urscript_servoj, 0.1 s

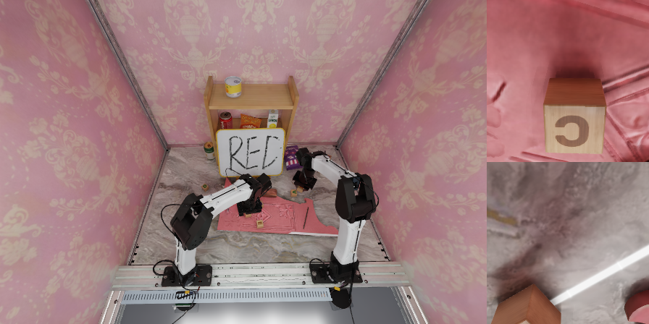R joints 11 117 90 -64 1 46, 378 -232 64, -1 -1 -100, -58 -82 2, 29. L joints -47 110 85 -66 0 -59, 241 47 88, -1 2 -100, 20 -98 -2, 53. Camera -92 69 894, 62 0 -79, -1 -100 -1
servoj([0.1970, 2.0418, 1.5794, -1.1130, 0.0103, 0.8112]) # right
rq_move(176) # right
servoj([-0.8218, 1.9260, 1.4836, -1.1565, -0.0069, -1.0221]) # left
rq_move(108) # left

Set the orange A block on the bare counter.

servoj([0.1225, 2.1376, 1.6034, -1.0075, -0.0004, 0.8778]) # right
rq_move(222) # right
servoj([-0.8223, 1.9283, 1.4950, -1.1583, 0.0000, -1.0243]) # left
rq_move(106) # left
